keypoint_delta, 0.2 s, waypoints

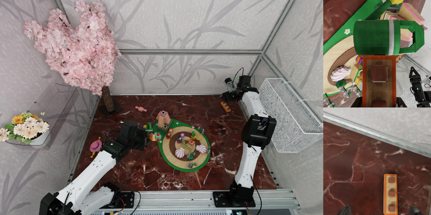R 451 732 718, -7 77 64, 94 -16 30, 62. L -62 700 392, 53 62 58, 4 -69 72, 31. Camera 882, 0 77 64, 100 0 0

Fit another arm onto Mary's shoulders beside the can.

R531568518521518479519527456 L500497500506516476508473522
